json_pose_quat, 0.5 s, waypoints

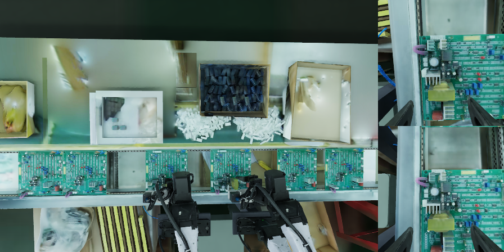R 180 -53 64, 1 50 -87, 100 -2 0, 71. L 180 229 62, -1 34 -94, 100 -1 -1, 67. Camera 444 189 896, -2 -5 -100, -1 -100 5
{"right": {"position": [0.180, -0.053, 0.064], "rotation": [0.180, -0.688, -0.678, -0.185], "gripper": 0.071}, "left": {"position": [0.180, 0.229, 0.062], "rotation": [0.123, -0.701, -0.692, -0.117], "gripper": 0.067}}

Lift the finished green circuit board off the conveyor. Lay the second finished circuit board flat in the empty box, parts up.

{"right": {"position": [0.180, -0.054, 0.035], "rotation": [0.183, -0.689, -0.677, -0.181], "gripper": 0.070}, "left": {"position": [0.179, 0.227, 0.033], "rotation": [0.126, -0.703, -0.691, -0.113]}}
